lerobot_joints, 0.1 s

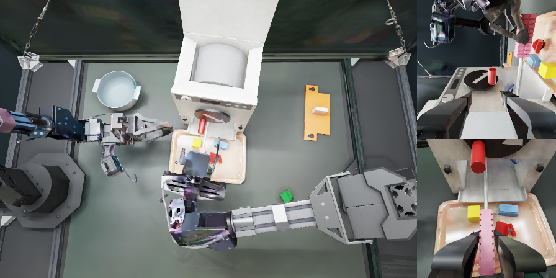R joints 9 42 -22 -46 91 119, 73 31 73, 70 -13 -71, -18 -98 0, 18. L joints 47 11 65 45 -80 83, 148 115 141, 4 -100 0, 1 0 -100, 39. Camera -5 0 703, 22 2 -98, 1 -100 -1
{"right_j1.pos": 8.9, "right_j2.pos": 42.2, "right_j3.pos": -21.6, "right_j4.pos": -46.3, "right_j5.pos": 90.9, "right_j6.pos": 119.4, "right_grip.pos": 32, "left_j1.pos": 46.7, "left_j2.pos": 11.2, "left_j3.pos": 65.2, "left_j4.pos": 44.8, "left_j5.pos": -80.4, "left_j6.pos": 82.9, "left_grip.pos": 71}

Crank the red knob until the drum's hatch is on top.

{"right_j1.pos": 10.1, "right_j2.pos": 43.7, "right_j3.pos": -24.2, "right_j4.pos": -46.0, "right_j5.pos": 92.1, "right_j6.pos": 119.0, "right_grip.pos": 0, "left_j1.pos": 46.7, "left_j2.pos": 11.2, "left_j3.pos": 65.2, "left_j4.pos": 44.8, "left_j5.pos": -80.4, "left_j6.pos": 82.9, "left_grip.pos": 72}
